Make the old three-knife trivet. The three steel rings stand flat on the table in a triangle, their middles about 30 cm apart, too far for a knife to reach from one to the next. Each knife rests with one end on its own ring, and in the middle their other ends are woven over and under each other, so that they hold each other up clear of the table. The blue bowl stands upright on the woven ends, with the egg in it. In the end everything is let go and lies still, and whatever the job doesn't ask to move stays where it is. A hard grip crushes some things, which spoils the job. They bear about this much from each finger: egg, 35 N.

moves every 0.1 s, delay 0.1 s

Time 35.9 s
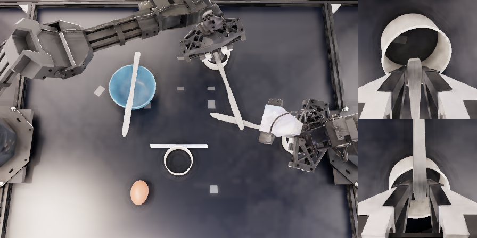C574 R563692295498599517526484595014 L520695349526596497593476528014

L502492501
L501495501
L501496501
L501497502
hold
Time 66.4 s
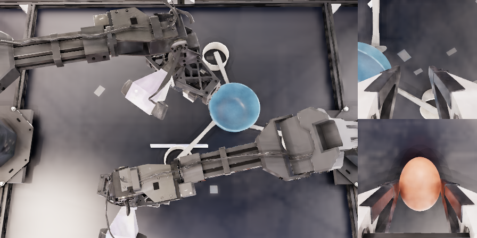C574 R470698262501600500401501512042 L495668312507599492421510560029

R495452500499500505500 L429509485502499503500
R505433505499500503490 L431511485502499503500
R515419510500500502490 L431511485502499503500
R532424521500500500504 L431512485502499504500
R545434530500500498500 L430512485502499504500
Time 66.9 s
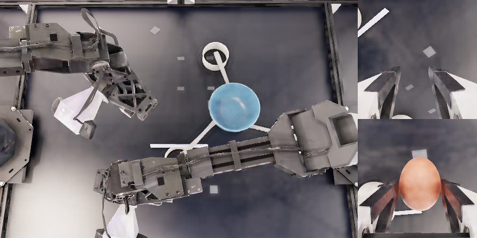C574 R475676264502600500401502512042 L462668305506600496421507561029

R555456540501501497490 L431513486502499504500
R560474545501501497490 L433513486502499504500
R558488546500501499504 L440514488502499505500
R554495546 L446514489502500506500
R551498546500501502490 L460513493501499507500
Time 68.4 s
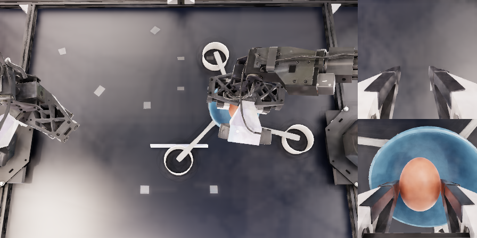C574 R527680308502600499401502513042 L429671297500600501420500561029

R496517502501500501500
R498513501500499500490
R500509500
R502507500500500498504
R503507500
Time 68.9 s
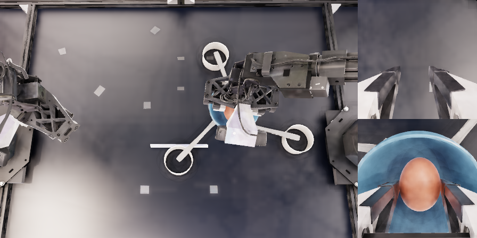C574 R525682309499600500401499512042 L429671297500600501420499561029

R502507500500500498490
R503507500
R502505500500500499504
R501503500
R501502500500500499490
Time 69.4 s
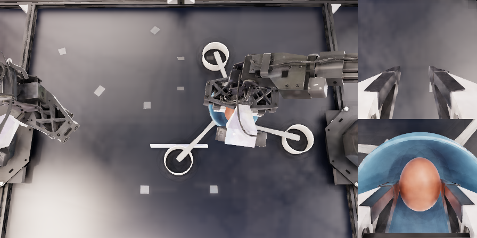C574 R526684309500600500401500512042 L429671297500600501420499561029

hold
R500500500500500500504
hold
R500499500500500500490
R500499500499500500514
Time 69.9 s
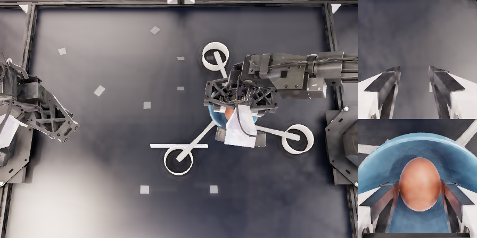C574 R526684309501600500401501512042 L429671297500600501420499561029

R500499500500500500511
R500499500500500500507
hold
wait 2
R493480502501500504500
R487459503502500508500
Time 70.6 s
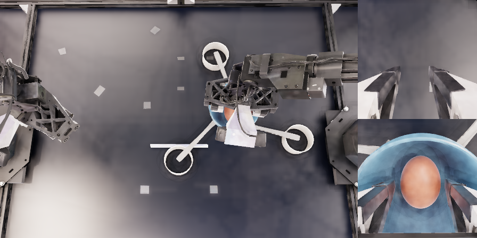C574 R526684309501600500401501512052 L429671297500600501420499561029

R501439500502500507500
R519431496501500504500
R547450489500500499500
R567471483499500497500
R569491483499500496500
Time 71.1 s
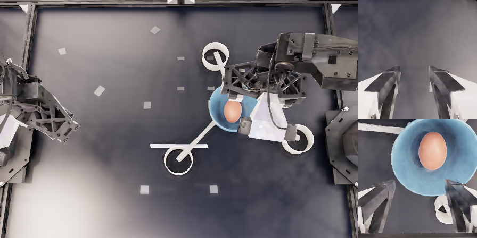C574 R538661306497600501401497512052 L429671297500600501420499561029

R561501485499500497500
R541504490499500497500
R527504493499500497500
R513504496
R506504498
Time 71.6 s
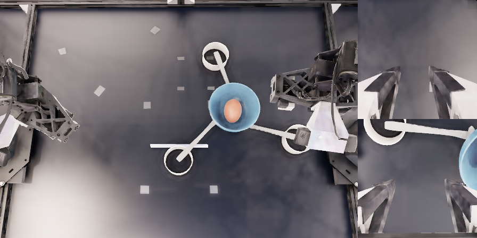C574 R555660302499600500401499513052 L429671297500600501420499561029

R501504499
R501503499
R501503499
R501503499
R500503499
R500503500
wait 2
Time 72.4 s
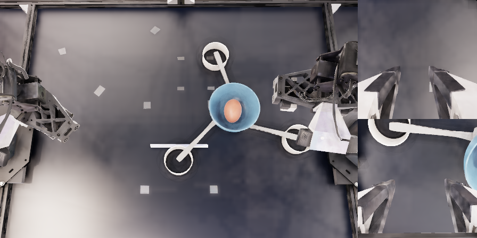C574 R556661302501600500401501513052 L429671297500600501420499561029

hold
hold
hold
hold
hold
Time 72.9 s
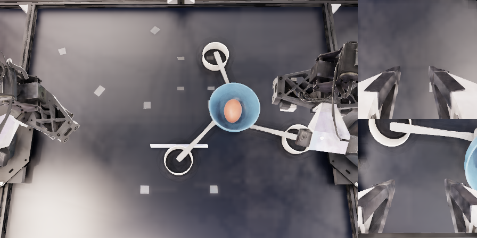C574 R556661302501600500401501513052 L429671297500600501420499561029

hold
hold
hold
hold
hold
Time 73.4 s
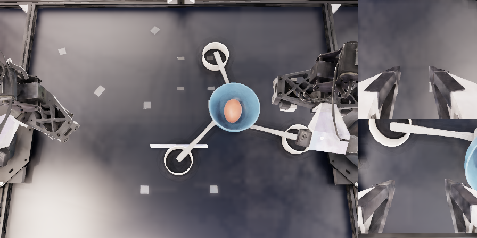C574 R556661302501600500401501513052 L429671297500600501420499561029

hold
hold
hold
hold
hold
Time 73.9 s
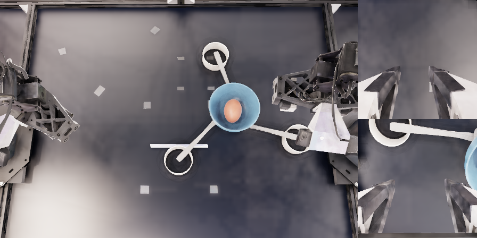C574 R556661302501600500401501513052 L429671297500600501420499561029

done
